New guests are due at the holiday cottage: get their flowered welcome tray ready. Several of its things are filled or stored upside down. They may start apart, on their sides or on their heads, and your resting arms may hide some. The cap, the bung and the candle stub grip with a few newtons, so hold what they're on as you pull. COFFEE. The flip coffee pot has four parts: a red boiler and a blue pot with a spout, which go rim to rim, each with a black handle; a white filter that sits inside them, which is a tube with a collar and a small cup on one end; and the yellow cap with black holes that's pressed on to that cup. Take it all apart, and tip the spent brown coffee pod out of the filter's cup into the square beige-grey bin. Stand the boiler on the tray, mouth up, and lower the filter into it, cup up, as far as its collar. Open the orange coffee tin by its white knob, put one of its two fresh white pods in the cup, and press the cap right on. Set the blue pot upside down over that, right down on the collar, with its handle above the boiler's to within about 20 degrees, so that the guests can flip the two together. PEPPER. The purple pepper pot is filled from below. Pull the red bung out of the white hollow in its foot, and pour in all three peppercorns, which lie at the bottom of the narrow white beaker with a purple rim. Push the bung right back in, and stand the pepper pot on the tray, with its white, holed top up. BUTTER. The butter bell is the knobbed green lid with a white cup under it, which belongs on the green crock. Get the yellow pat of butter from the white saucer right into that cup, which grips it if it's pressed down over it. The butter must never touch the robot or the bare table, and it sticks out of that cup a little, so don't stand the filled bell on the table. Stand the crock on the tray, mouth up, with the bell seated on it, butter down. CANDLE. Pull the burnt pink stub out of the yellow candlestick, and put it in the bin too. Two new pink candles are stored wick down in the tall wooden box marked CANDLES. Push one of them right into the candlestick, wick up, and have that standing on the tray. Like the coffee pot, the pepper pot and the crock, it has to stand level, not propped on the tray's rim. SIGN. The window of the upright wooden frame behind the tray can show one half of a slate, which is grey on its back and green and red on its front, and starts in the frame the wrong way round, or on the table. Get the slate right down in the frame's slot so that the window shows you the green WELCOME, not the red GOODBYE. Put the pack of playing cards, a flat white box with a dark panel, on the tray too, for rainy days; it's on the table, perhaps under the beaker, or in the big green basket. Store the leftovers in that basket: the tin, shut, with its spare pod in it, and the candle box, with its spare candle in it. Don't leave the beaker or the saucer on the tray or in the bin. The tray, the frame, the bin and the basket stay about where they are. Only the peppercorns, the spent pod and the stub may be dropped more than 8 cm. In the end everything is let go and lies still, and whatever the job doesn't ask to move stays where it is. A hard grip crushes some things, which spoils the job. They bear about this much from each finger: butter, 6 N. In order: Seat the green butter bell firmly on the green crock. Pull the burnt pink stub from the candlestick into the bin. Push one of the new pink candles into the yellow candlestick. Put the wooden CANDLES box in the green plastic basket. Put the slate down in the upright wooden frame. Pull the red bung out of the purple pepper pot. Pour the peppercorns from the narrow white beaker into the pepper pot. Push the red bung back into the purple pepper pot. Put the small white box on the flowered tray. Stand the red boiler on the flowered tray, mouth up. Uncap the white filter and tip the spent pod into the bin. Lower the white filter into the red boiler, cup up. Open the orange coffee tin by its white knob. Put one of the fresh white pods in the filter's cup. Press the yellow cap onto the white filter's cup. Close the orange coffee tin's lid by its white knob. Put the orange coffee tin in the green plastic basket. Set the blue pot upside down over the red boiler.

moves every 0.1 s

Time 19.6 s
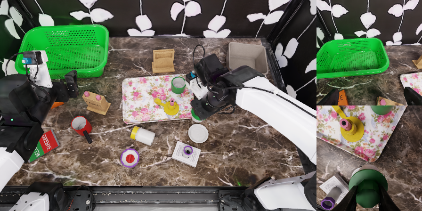C564 R538658324490598518586499551030 L426625341502532595600500498094

R489500534497497499490
R488500534497497499490
R488501533497497499490
R489502532496497499490
